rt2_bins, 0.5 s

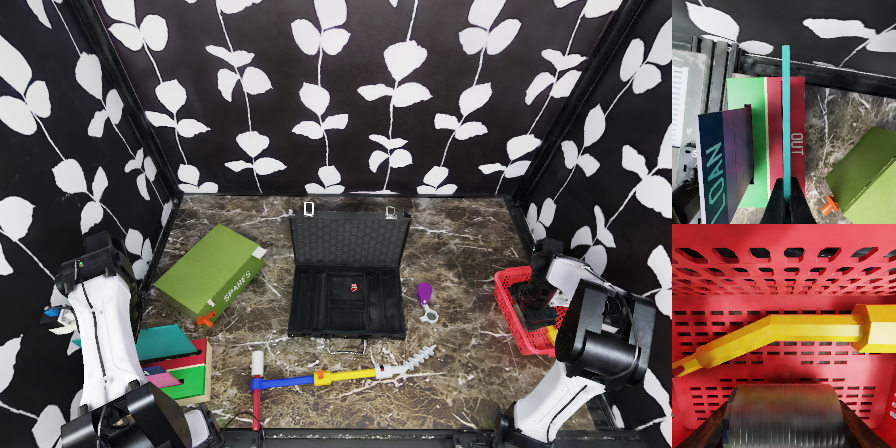R 298 -445 34, 3 -17 -98, -99 -12 -1, 65. L 168 465 204, -6 34 -94, 99 17 0, 4. Camera -114 51 893, 64 -1 -77, 0 -100 1

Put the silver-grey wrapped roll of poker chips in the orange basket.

0 128 128 128 128 127 128 188 129 128 122 128 126 128 255
